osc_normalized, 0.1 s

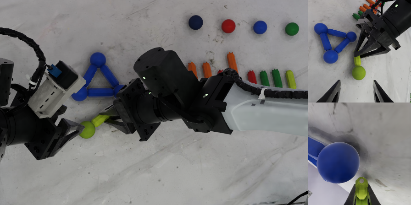R 245 64 22, 15 58 -80, -73 -49 -48, 16. L 219 143 78, 26 -76 -60, -80 -52 31, 50. Camera 3 201 728, 34 -30 -89, -11 -95 27

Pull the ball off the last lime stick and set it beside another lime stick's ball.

[0.011, -0.006, -0.001, 0.011, -0.010, -0.007, 1.00, 0.006, -0.012, -0.008, -0.006, 0.002, 0.001, -0.07]
